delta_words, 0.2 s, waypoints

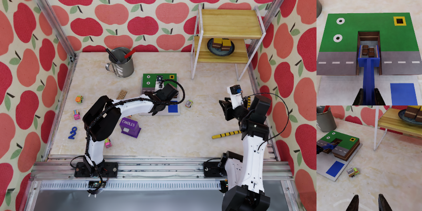R 285 753 437, -37 47 80, 91 0 41, 27. L -5 880 549, 1 71 70, 100 0 -1, 16. Camera 968, -1 87 48, 100 1 0

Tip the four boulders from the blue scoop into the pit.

R right 0 open 1 L left 3 down 1 near 1 tipnear 7 cw 1 tipleft 1 close 16
